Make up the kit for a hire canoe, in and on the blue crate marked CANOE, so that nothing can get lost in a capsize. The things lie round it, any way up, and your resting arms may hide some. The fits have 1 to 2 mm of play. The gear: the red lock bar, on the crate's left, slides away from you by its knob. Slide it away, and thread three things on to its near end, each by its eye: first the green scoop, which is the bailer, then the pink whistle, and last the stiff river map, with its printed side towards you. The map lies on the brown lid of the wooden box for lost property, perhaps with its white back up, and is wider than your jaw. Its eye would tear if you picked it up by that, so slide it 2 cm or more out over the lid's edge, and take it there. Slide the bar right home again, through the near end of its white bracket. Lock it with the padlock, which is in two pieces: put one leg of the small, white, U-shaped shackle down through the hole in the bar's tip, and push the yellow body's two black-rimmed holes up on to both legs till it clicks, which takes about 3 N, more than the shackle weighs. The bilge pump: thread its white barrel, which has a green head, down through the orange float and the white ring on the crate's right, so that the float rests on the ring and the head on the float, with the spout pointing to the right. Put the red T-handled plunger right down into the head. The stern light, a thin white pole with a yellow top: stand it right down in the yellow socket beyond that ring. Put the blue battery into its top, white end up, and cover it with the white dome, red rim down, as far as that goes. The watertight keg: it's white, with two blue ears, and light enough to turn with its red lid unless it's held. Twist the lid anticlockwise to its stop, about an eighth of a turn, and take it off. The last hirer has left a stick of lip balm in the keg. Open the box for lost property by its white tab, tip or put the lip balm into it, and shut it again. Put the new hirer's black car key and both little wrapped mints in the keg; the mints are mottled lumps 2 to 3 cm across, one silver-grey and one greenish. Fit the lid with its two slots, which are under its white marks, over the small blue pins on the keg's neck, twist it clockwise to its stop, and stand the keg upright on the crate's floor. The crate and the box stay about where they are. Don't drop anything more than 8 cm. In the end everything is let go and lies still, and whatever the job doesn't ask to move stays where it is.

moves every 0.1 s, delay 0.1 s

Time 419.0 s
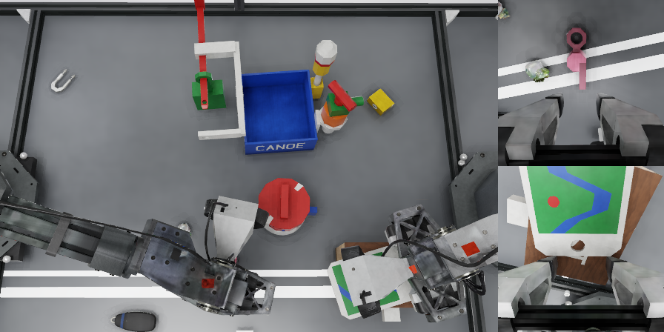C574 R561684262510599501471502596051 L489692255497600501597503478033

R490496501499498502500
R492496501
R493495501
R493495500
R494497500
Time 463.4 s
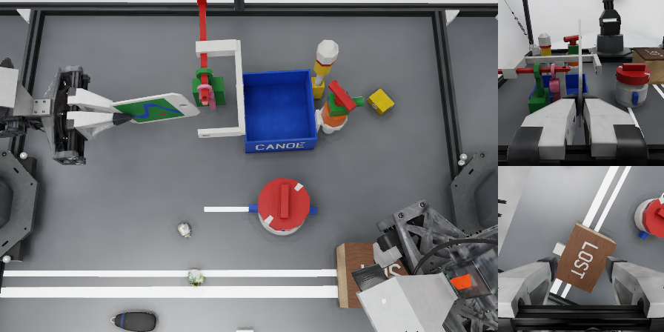C574 R541640252477597490456499590051 L453665320600499504504503400003

L498505499496499502498
L498505499496499501498
L498504499497499501498
L498504499496499501498
L498505499496499501498
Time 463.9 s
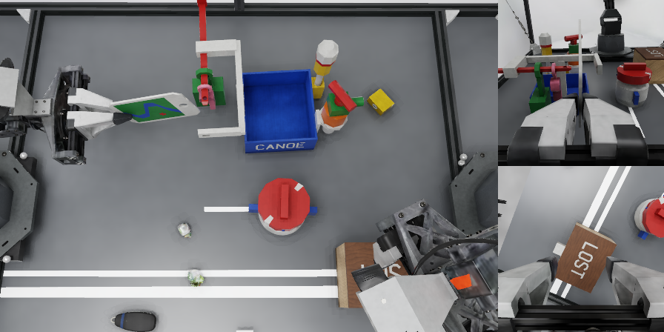C574 R541640252477597490456499590051 L453665320600499504504503400003

L498505498496500501498
L498505498496500501498
L498505499496499501498
L498505499496499501498
L498505499496499501498
L498506498496500502498
L498506498496500502498
L498504499497499501498
L499502499
L499503499
L499503498
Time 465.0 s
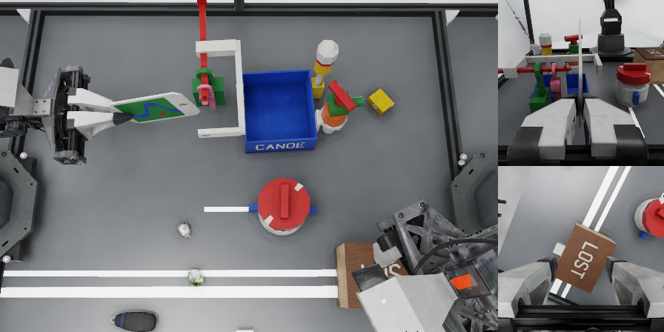C574 R541640252477597490456499590051 L453665320600499504504503400003

L498503499
L498503498
L498503498
L498503499
L498503499
L498503499
L499503498
L499503498
L498503499
L499503499
L499503499
L498503498
L498503498
L499503499
L499503499
L498503498
L499503499
L499503499
L498503498
L498503498
L499503499
L499503499
L498503498
L499505498
L500506499
L503511499496500501498
L506515499496500501498
L510516500497499501498
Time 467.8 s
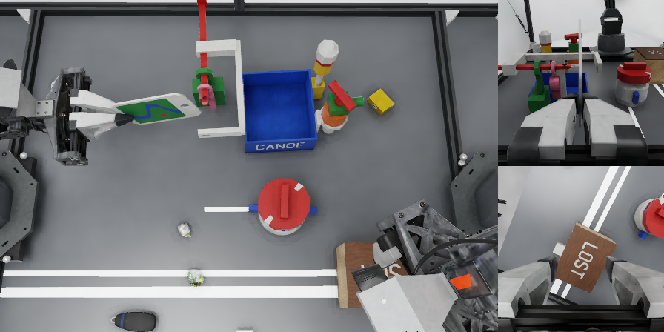C574 R541640252477597490456499590051 L454667320600499505505501400003

L510515499
L508512500
L506510501
L506510501
L506510500
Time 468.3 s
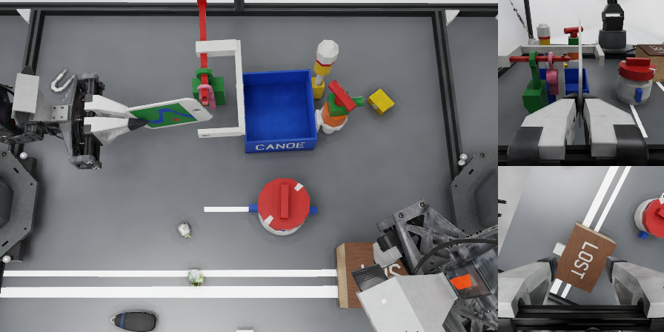C574 R541640252477597490456499590051 L458671320600499505505500400003

L505510499
L504507500
L503507500
L504508500
L502507499
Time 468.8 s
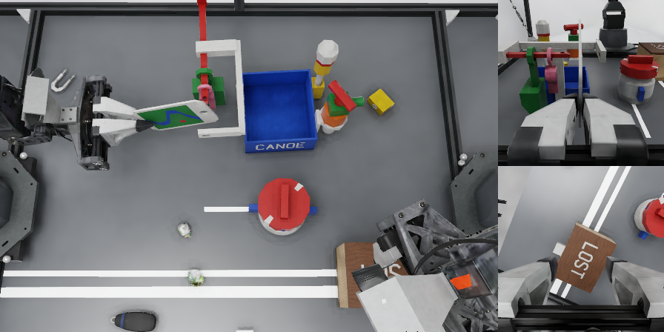C574 R541640252477597490456499590051 L460673320600499505505500400003

L501505499
L499504499
L499503499
L499503499
L499503499
L499504499
L499504499
L499503499
L499503499
L499504499
L499504499
L499503499
L499503499
L499504499
L499504499
L499503499
L499503499
L499503499
L499503499
L499503499
L499503499
L499503499
L499503499
L499503499
L499503500
L499503501
L499503503
L499503505
L499503506498500500498
